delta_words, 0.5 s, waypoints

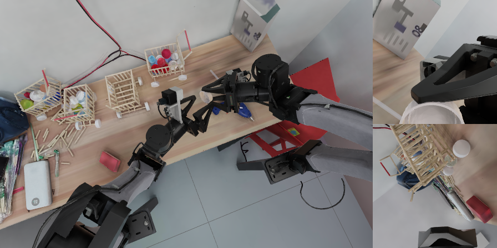R 64 604 222, -92 37 8, 27 78 -56, 42. L 42 600 196, 67 10 74, 65 -57 -51, 73. Camera 760, 0 98 21, 100 0 0

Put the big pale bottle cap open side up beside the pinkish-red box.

R right 0 tipaway 0 close 10 L right 9 down 3 away 14 ccw 1 close 1
